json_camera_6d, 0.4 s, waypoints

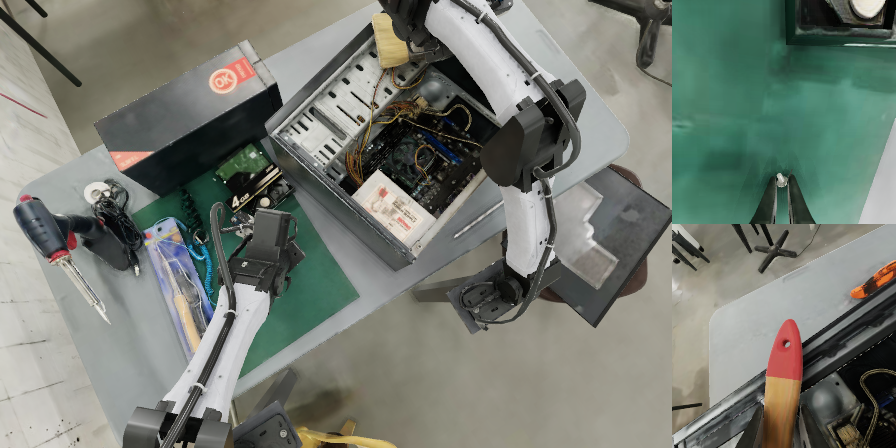R 223 -358 692, 61 -30 73, 26 95 18, 24. L -111 64 782, 3 -7 100, 74 -67 -7, 7. Camera 796, 0 -20 -98
{"right": {"position": [0.223, -0.358, 0.692], "rotation": [0.751, -0.082, -0.655, 0.257, 0.950, 0.175], "gripper": 0.024}, "left": {"position": [-0.111, 0.064, 0.782], "rotation": [-0.670, -0.742, -0.033, 0.742, -0.666, -0.074], "gripper": 0.007}}

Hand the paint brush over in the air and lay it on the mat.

{"right": {"position": [0.221, -0.357, 0.687], "rotation": [0.753, -0.108, -0.650, 0.265, 0.953, 0.149], "gripper": 0.000}, "left": {"position": [-0.111, 0.064, 0.787], "rotation": [-0.671, -0.740, -0.032, 0.741, -0.669, -0.068], "gripper": 0.000}}
